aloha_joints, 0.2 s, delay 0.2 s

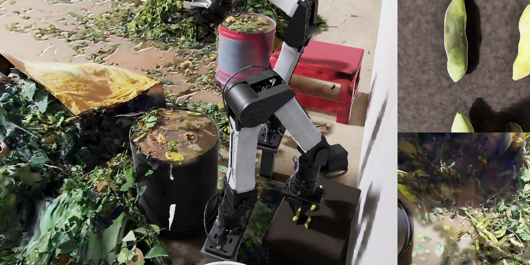R joints -12 76 96 -83 -5 -11, 273 -274 504, 47 0 -88, 0 -100 0, 94. L joints -139 89 36 -37 0 -43, -158 93 181, 1 1 -100, -99 11 -1, 12. Camera -196 923 1048, 30 -74 -60, -93 -38 0
[-2.426, 1.558, 0.630, -0.654, 0.004, -0.754, 0.12, -0.210, 1.325, 1.682, -1.447, -0.095, -0.198, 1.00]

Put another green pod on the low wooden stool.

[-2.426, 1.551, 0.601, -0.631, 0.008, -0.758, 0.11, -0.210, 1.325, 1.682, -1.447, -0.095, -0.198, 1.00]
